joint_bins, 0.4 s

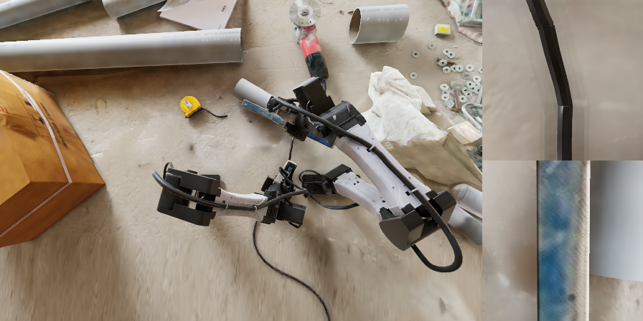R joints 32 64 50 -53 -11 -30, 193 -92 137, 22 37 -90, 89 -45 3, 24. L joints -104 104 52 -28 -38 -73, 28 -81 21, 58 -28 -77, -45 -90 -1, 7. Camera -10 -12 849, 12 10 -99, 1 -100 -10

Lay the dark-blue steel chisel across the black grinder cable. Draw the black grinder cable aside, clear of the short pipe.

138 120 95 149 127 121 0 128 128 128 128 128 128 0
